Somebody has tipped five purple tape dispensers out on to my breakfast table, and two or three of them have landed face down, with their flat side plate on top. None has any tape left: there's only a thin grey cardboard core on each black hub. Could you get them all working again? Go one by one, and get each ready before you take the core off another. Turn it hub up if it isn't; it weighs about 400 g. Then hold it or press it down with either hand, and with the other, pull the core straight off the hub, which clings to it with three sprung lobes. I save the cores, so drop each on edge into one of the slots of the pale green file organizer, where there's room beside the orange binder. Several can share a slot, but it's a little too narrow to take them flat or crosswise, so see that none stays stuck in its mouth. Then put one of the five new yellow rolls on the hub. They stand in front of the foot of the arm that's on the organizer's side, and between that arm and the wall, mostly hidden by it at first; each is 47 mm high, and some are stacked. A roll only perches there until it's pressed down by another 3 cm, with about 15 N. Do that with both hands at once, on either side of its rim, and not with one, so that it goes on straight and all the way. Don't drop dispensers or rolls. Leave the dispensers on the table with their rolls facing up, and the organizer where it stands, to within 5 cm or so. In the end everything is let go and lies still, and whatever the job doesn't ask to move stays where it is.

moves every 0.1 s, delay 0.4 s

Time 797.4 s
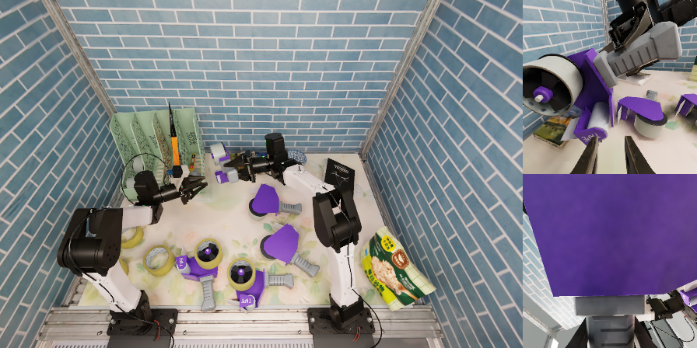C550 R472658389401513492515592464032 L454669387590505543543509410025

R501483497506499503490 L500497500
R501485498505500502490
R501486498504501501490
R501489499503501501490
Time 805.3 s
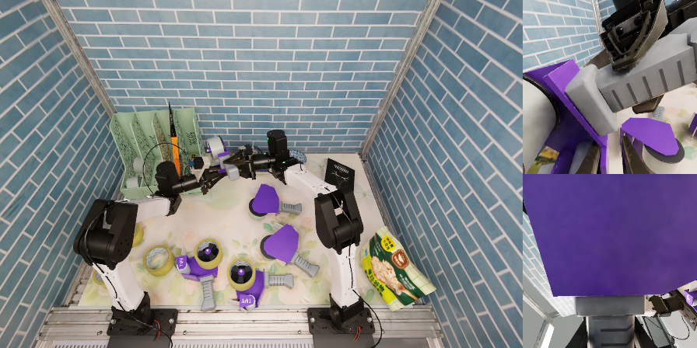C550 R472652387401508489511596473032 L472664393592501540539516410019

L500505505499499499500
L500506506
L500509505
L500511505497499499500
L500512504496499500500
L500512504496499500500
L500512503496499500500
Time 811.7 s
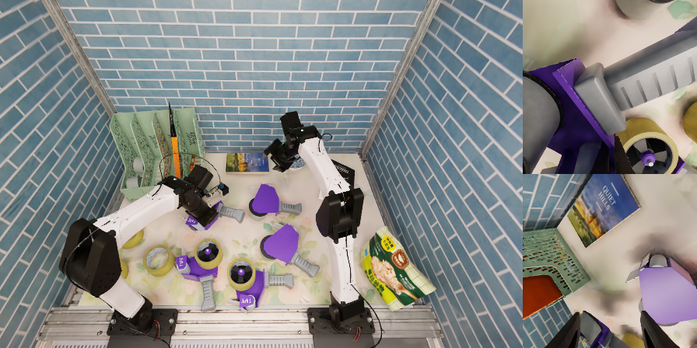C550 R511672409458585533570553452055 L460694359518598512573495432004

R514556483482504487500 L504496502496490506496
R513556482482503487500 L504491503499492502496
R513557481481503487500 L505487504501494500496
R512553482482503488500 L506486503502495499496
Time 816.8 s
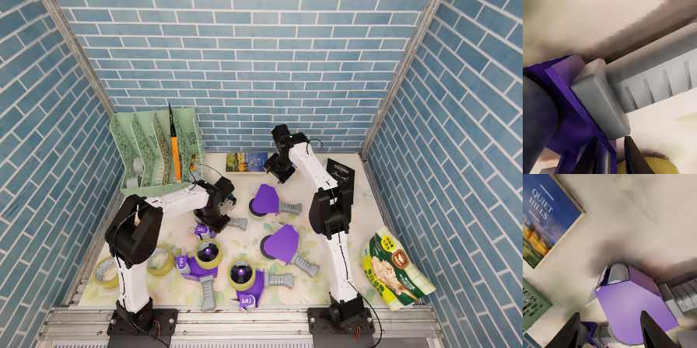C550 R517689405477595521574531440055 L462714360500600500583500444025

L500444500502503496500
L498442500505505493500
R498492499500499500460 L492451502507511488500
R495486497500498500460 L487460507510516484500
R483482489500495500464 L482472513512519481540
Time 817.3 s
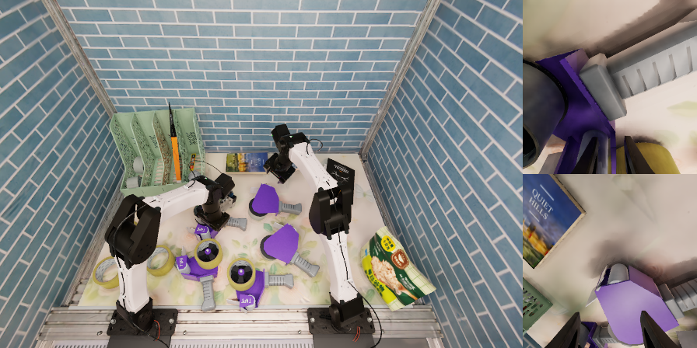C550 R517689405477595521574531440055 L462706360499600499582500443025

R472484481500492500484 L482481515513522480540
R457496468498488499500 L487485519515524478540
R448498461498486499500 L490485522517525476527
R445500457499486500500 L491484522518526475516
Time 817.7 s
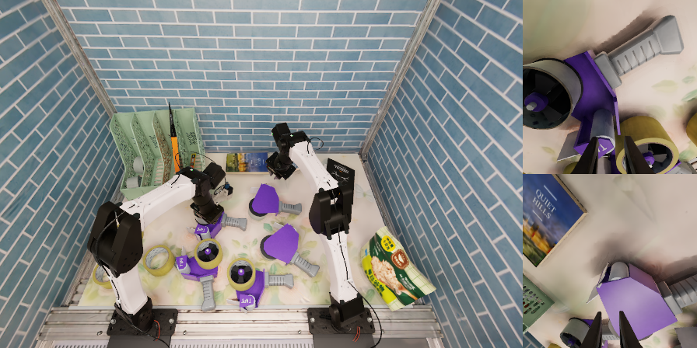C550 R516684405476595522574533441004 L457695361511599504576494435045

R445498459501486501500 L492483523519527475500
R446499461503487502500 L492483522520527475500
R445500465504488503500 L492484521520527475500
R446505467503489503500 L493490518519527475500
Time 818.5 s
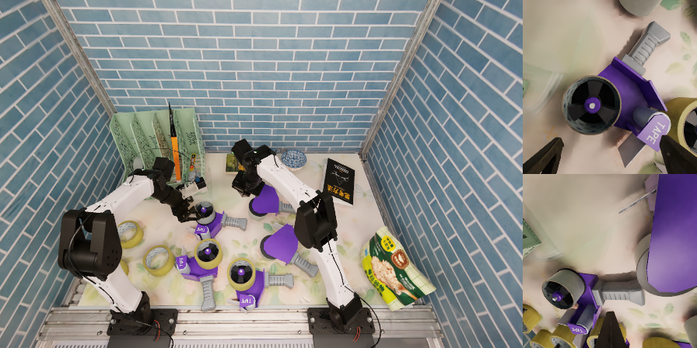C550 R483689379473596510590529467000 L442694372552584512541488409090

R488530496499498500500 L506489507513513485500
R493523501 L506487505510509489500
R494515503 L505487504507505492500
R494510504 L504486504505503494500
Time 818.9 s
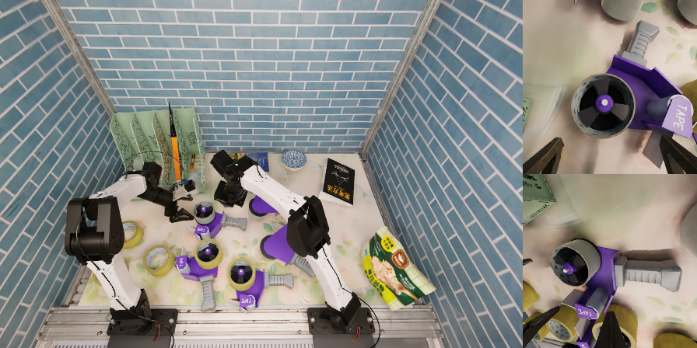C550 R470691371469595509592532478000 L439699375568573508520492402090

R496510502 L504487504503501495500
R497510501 L503487504502501495500
R499508500 L503488504502500495500
R499504500 L502490504502500496500
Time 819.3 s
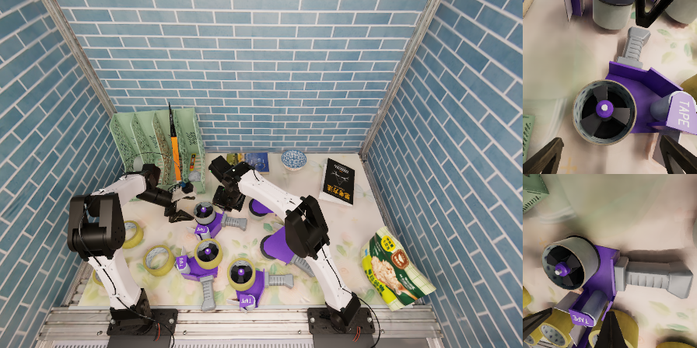C550 R469694371469595510592532479000 L440699375572569507513497401090

L501495501500500497500
L500497500
hold
hold
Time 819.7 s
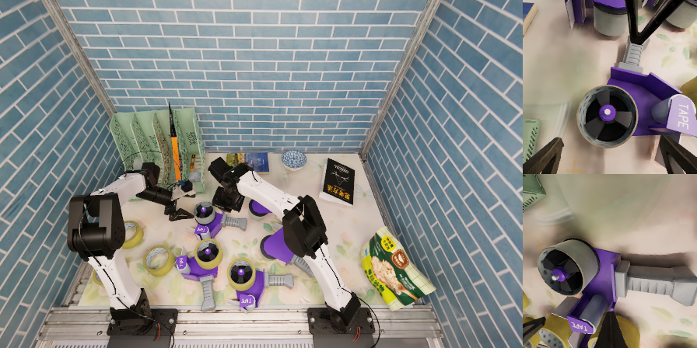C550 R469697372470595509592531478000 L440696376575566508512499401090

hold
hold
hold
hold
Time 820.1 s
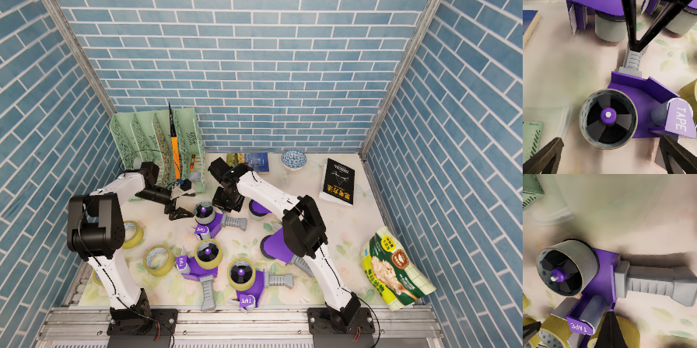C550 R469697371470595509592531478000 L440695376576565508512498401090

hold
hold
hold
R500506499 L504508502
R500511500 L509516503
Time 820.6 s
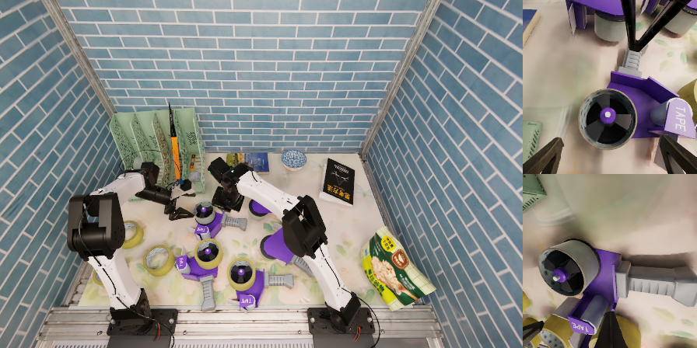C550 R468697372469595509592532478000 L440695376576565508512498401090

R499521500 L514526505
R498532500 L518533504
R499534500 L517534502
R498531501 L513530502
R498525502 L512522504
R498520502 L514517503
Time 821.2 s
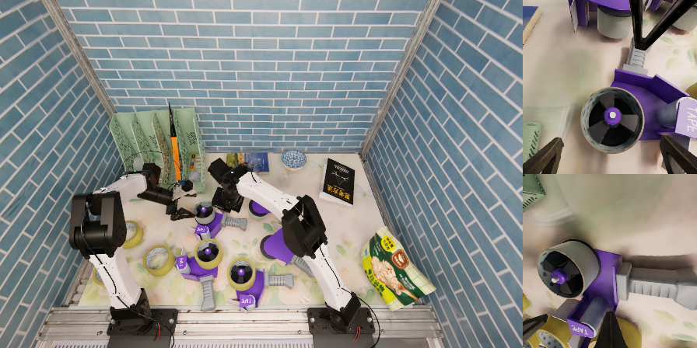C550 R468700371470595509592531478000 L442701378576565508512498401090

R503523498499500498500 L517514502
R509528493496500495500 L517514501
R514532489494500492500 L512512500
R519540485492500489500 L507510499
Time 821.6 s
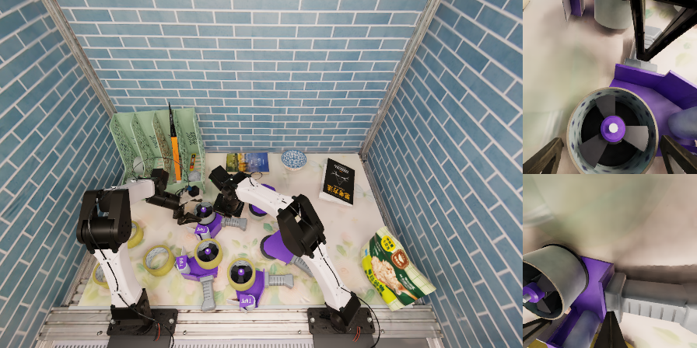C550 R468708371470595508593531478000 L446708378576564508512497401090

R523548481490500487500 L503507498
R528556477488500484500 L502507498
R527555478488500484500 L502507497499499502479
R527555479488500485500 L502506497499500502479
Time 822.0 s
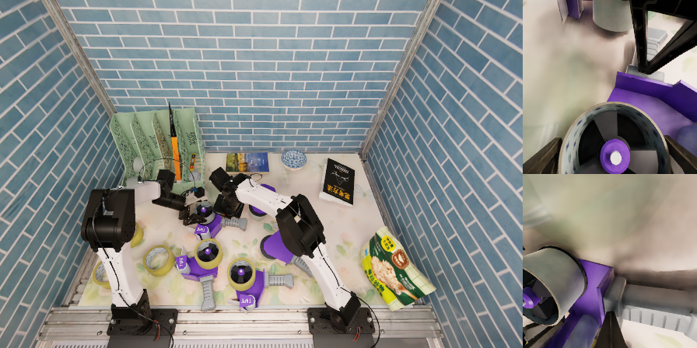C550 R468709372470595508593531478000 L450710379576564508512498401090

R527555479488500485500 L502504499500500502488
R527555478488500485500 L501504500501500502489
R527555478488500485500 L501504500501500502489
R527555478488500485500 L501504499
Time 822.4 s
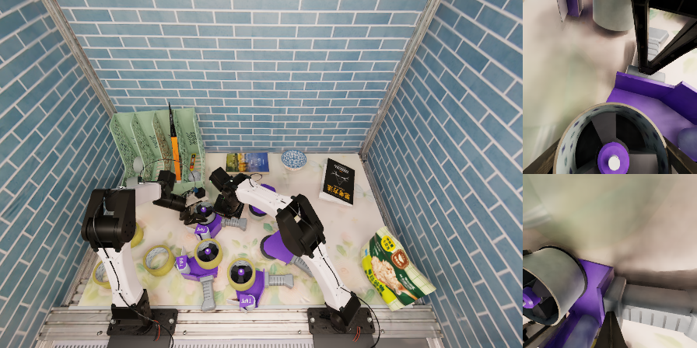C550 R468709372470595508593531478000 L450710378576564508513497401080

R527555478488500485500 L502497501502500500490
R527555478488500485500 L504491503504501498490
R527555478488500485500 L505482504505501497490
R527555478488500485500 L505474506506501496490
R527555478488500485500 L505466506506501496490
R527555478488500485500 L505458506506501496490
R527555479488500485500 L506451506506501496490
R527555478488500485500 L505446507507501495490
R527555478488500485500 L506443507507501494490
R527555478488500485500 L506445507508501493490
R527555479489500484500 L506445507509501493490
R527555479488500484500 L506446508509501493490
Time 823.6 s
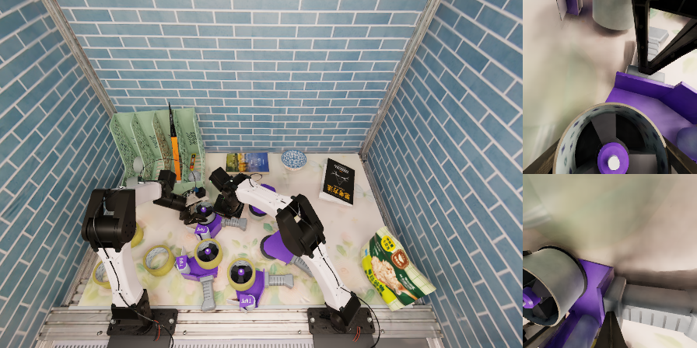C550 R468709371470595508592531478000 L450710378575566507513496401080

R527555479489500484500 L507444508509501493490
R528555479489500484500 L507443508509501493490
R528555479489500484500 L507443508510501493490
R528555479489500484500 L506444508510501492490
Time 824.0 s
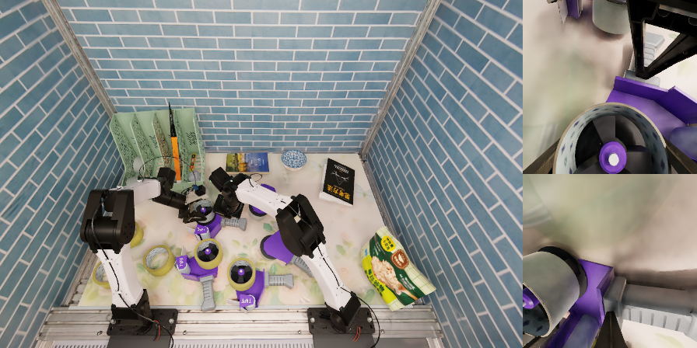C550 R468709371470595508592531478000 L450707378575566506513495401080

R528555479489500484500 L507447508510501492490
R528555479489500484500 L507450508510501492490
R528555479489500484500 L506457507510501493490
R528555479489500484500 L503471503506501495490
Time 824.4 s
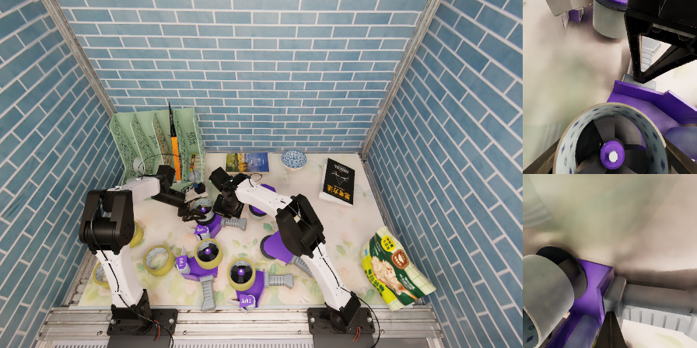C550 R468709371470595508592531478000 L450704378574567506513494401080

R528555479489500484500 L502480501503501496490
R528555479489500484500 L502483501503501497490
R528555479489500484500 L502486501503501498490
R528555479489500484500 L501492500
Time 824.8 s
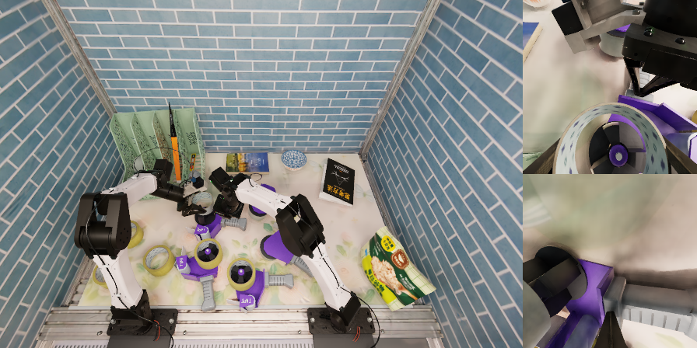C550 R468709371470595508592531478000 L451695380577563509512500401080

R528555479489500484500 L500497500
R528555479489500484500
R528555479489500484500 L499502501
R528555479489500484500 L499502501
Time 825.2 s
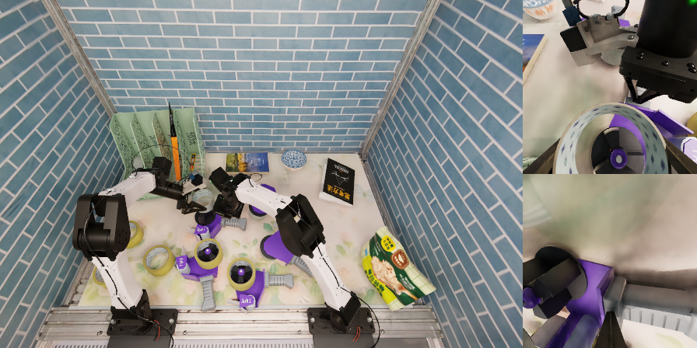C550 R468709371470595508592531478000 L452691380579560510512502401080

R528555479489500484500 L500502501
R528555479489500484500 L500502501
R528555479489500484500 L500502500
R528555479489500484500 L499502500
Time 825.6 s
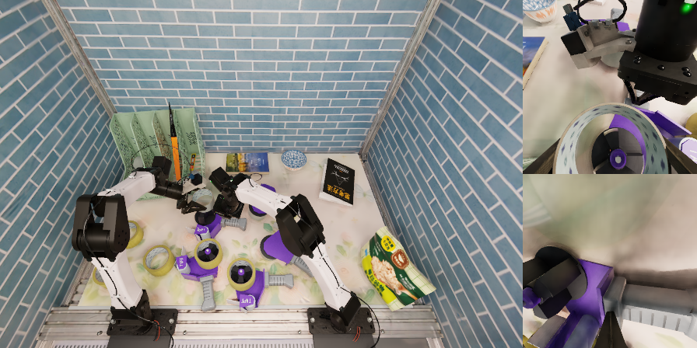C550 R468709371470595508592531478000 L452691380579560510511502401080

R528555479489500484500 L499502500
R528555479489500484500 L499502500
R528555479489500484500 L500502500
R528555479489500484500 L500502500
R528555479489500484500
R528555479489500484500
R528555479489500484500
R528555479489500484500
R528555479489500484500
R527553480489500485500 L499498500498497499490
R526552480489500485500 L497494500496495497490
R525550481490500486500 L492488500492491494490
R524548482491500487500 L486483499488488491490
R522545483491500488500 L477477500485484487490
R521542484492500488500 L473473500483482485490
R519539486493500489500 L471471502482481483490
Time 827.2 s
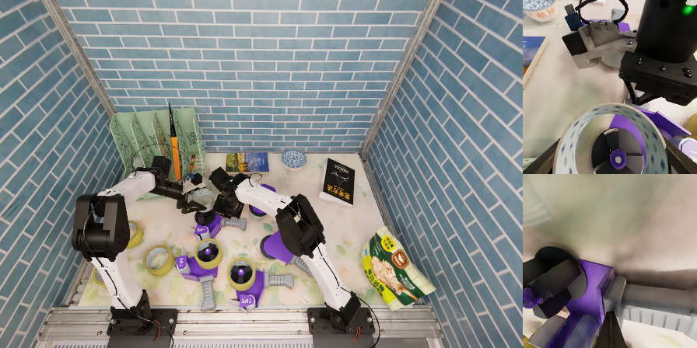C550 R468709371470595508592531478000 L452690380580560510514499401080

R517535488494500491500 L472470503481480482490
R514531489495500492500 L472471505481480482490
R512527491495500493500 L472473505481480481490
R510522493496500495500 L471474507481480481490
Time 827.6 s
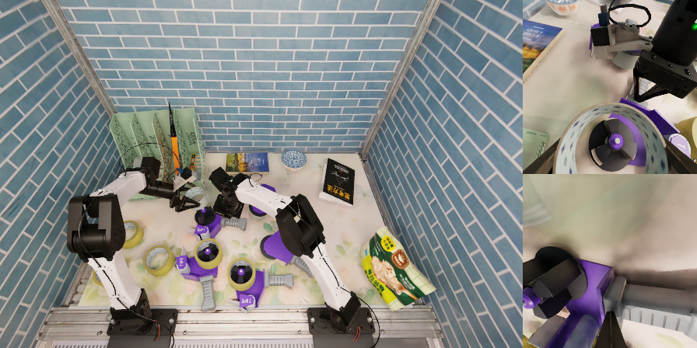C550 R468709371470595508592531478000 L442687382583553516530481406080

R507517495498500496500 L471476509481480481490
R505513497499500498500 L471477512481480481490
R502508499500500499500 L471479513480480481490
R501502500 L470482515480480481490
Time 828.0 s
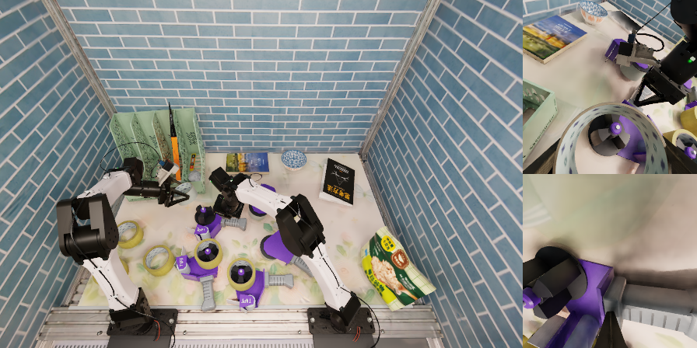C550 R468709371470595508592531478000 L432682384586544526545459420080

R500497501501500500500 L469484518481480481490
R500491500 L469487521481480481490
R500485501 L468488523481480482490
R500480501501501501500 L468491525481480482490
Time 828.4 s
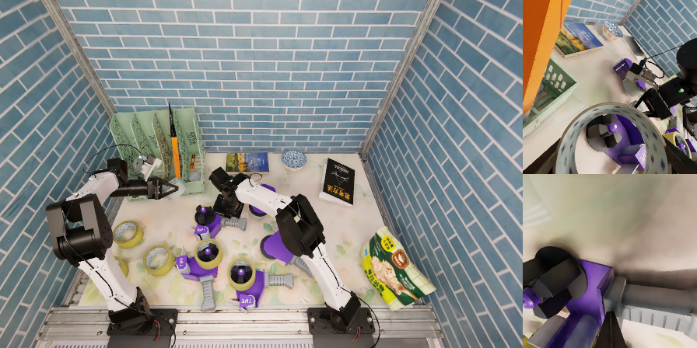C550 R468709371470595508592531478000 L423677387586536536551436442080

R501478500 L468492527481480482490
R503478498500503502500 L468494529481479482490
R503474497500504503500 L468495530481479482490
R501470497501505504514 L468496532481479482490
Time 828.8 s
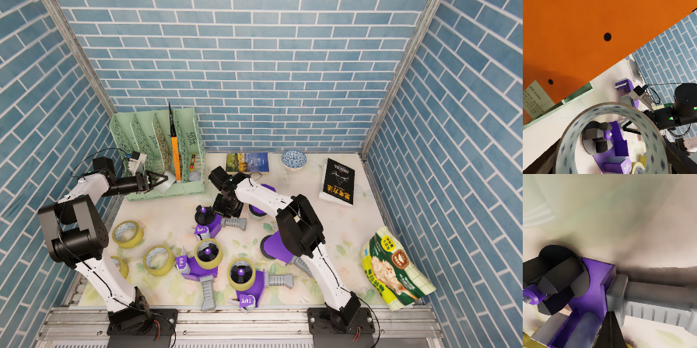C550 R467706372469595508592532478000 L413674393582531547549419467080

R500464498502505505507 L467499533481478483490
R499460499503505506500 L467501536481477484490
R498458499503504507500 L467501537481477485490
R499461499503504507500 L468502539481476486490
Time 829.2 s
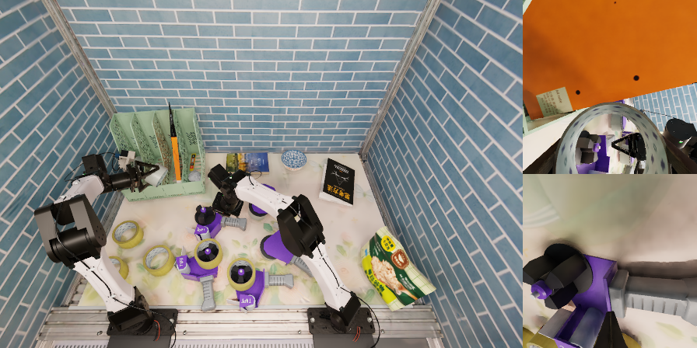C550 R468705371470595507592530475002 L405673400577528557538408494080

R499464498503504506500 L469503539481476486490
R499467498503503506500 L471507538481476486490
R499468497502503505500 L474510538481476486490
R499471498502502505500 L479512535483478488490
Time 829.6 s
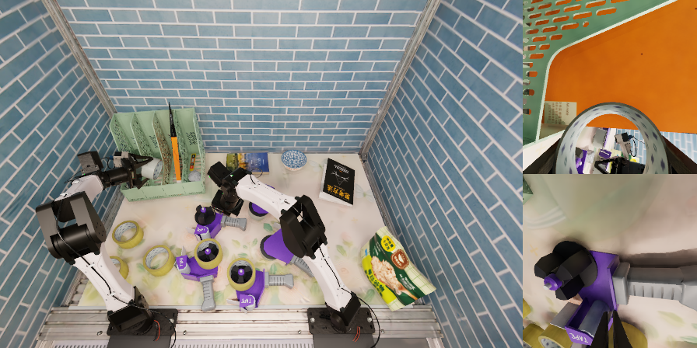C550 R467700371468594509590533471005 L398673409570529565521404520080

R500473498503502505500 L482513531485480489490
R500476498503502505500 L489511525489484492490
R500479498503501505500 L492509520492487494490
R501482498503501504500 L493506514496491497490
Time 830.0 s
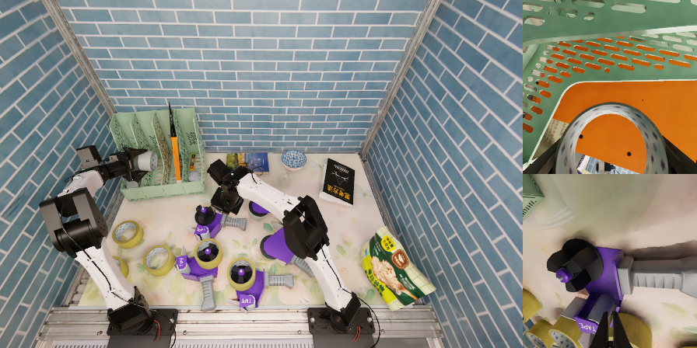C550 R467696370467594510588534468005 L390676419560534573501409542080

R501485499502500503500 L493503511499493500490
R501485499502500503500 L493501509501495501490
R501484499503500503500 L494500509502497502490
R501484499503500503500 L495499508503497502490
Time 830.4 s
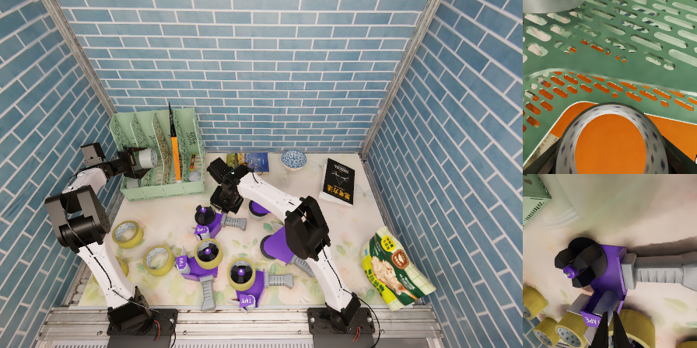C550 R467695370466593511587536467005 L389679423554539574488416552080

R501486500502500503500 L496500508503498502490
R500490500502500502500 L497500506502498502490
R499497501 L498502504
L499501502
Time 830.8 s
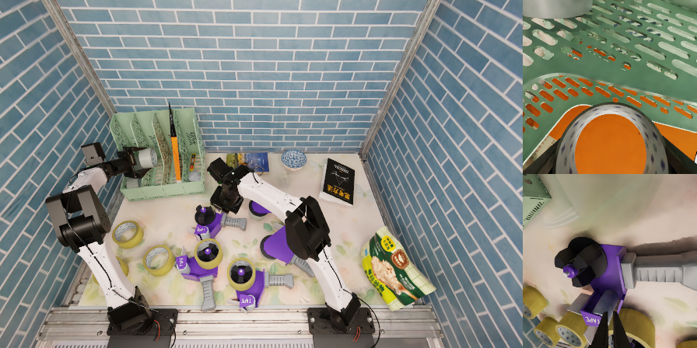C550 R467693370465593511587537467005 L388679424553539575487416553080

R500503500
R500503500
R500503500
R501502500
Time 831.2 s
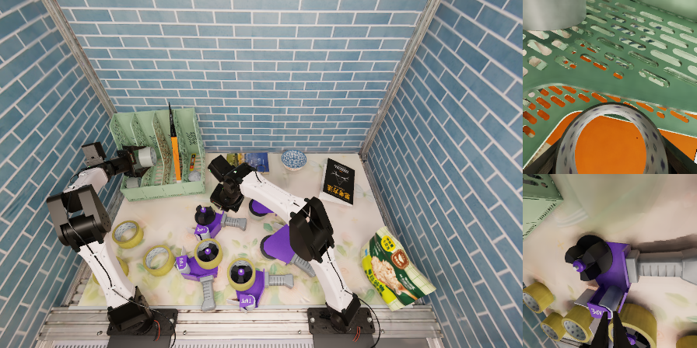C550 R467690370463592513586539468005 L388679425551539577487415551080

R500502500
R500502500
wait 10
L501500500500500500514
L501500500500500500511
L501500500500500500509
hold
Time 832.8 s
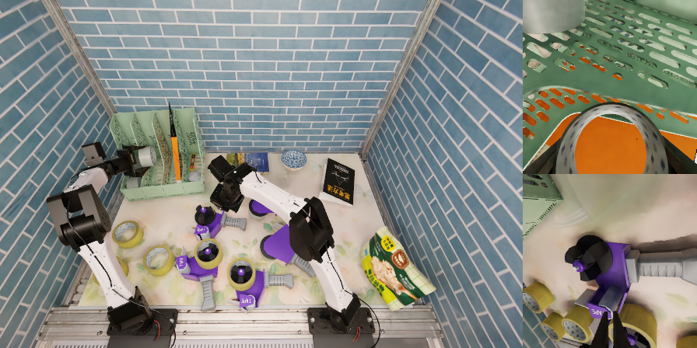C550 R467690370463592513586539468005 L387679426551539577487415551080

hold
hold
hold
hold
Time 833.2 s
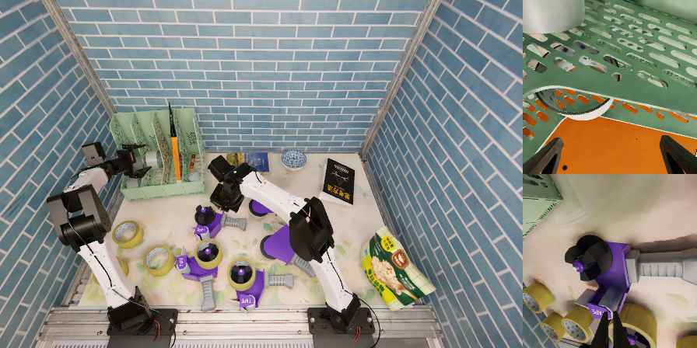C550 R467690370463592513586539468005 L388679426551539577487415551090

L500496492
L502491485
L501485476497499501460
L500477470495498503460
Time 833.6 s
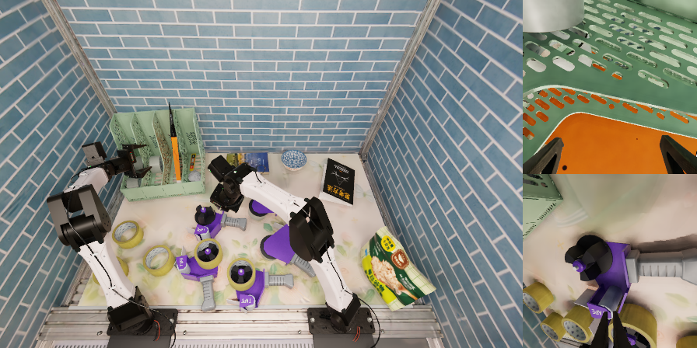C550 R467690370463592513586539468005 L388679426551539577487415551090

L493479470488495508460
L485490471481492511460
L478504472474489513460
L475513471470488514478
L475520468467487515500
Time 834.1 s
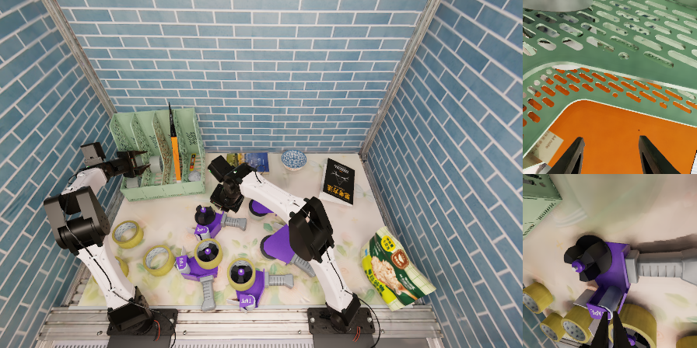C550 R467691370463592513586539468005 L390675420550543575489417555041

L475527467465487514500
L476535466463487513500
L477540464462487513500
L481540464462488512500
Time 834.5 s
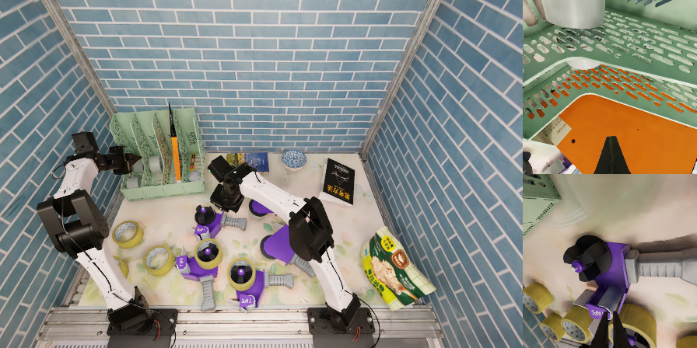C550 R467691370463592513586539468005 L383671416535563569493428569000

L483537463463488513500
L485534466466488511500
L488533467467488510500
L491528471473490508500
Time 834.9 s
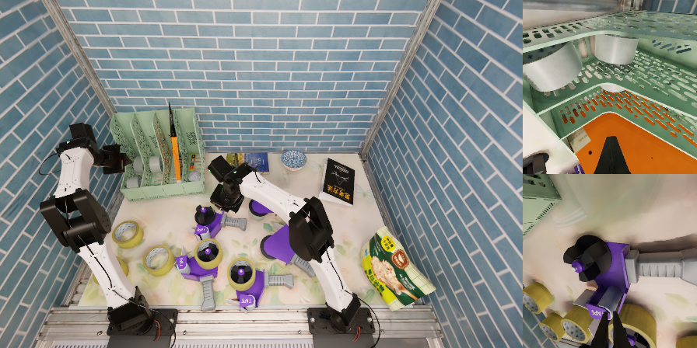C550 R467691370463592513586539468005 L376676411517584552493449585000

L494525473477492506500
L497519474482494503500
L497512479487495502500
L498518483488497501500
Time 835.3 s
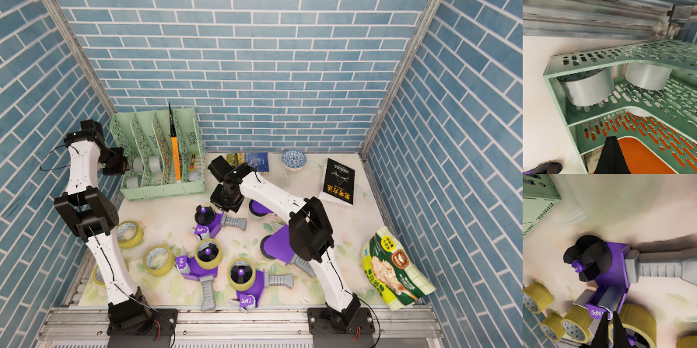C550 R467691370463592513586539468005 L372682408503595532490468594000

L498526487488497500500
L498536490487498499500
L499544492486498499500
L499545492486498499500
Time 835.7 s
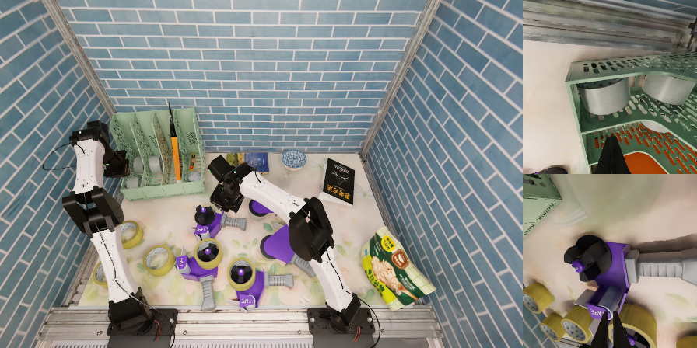C550 R467691370463592513586539468005 L372685405500597523487477596000

L499542492487498500500
L498531499493498501500
L496527506498498501500
L496529512501499501500
